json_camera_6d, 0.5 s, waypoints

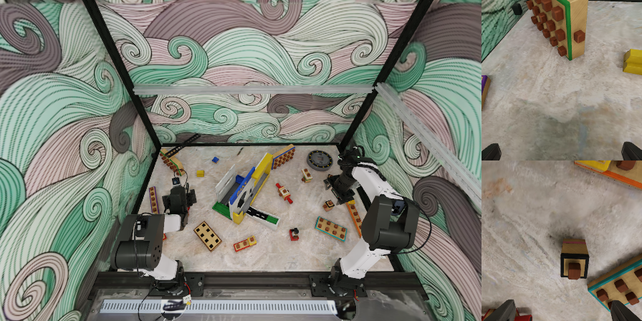R 416 159 869, 1 60 80, 35 75 -56, 76. L -297 162 937, -31 -27 91, 95 -18 27, 95. Camera 876, -1 -65 -76
{"right": {"position": [0.416, 0.159, 0.869], "rotation": [0.938, -0.280, 0.203, 0.346, 0.750, -0.563], "gripper": 0.076}, "left": {"position": [-0.297, 0.162, 0.937], "rotation": [-0.096, -0.945, -0.314, 0.946, -0.184, 0.265], "gripper": 0.095}}

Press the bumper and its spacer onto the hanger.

{"right": {"position": [0.422, 0.177, 0.877], "rotation": [0.947, -0.253, 0.197, 0.320, 0.719, -0.617], "gripper": 0.075}, "left": {"position": [-0.297, 0.162, 0.937], "rotation": [-0.096, -0.945, -0.314, 0.946, -0.184, 0.265], "gripper": 0.096}}
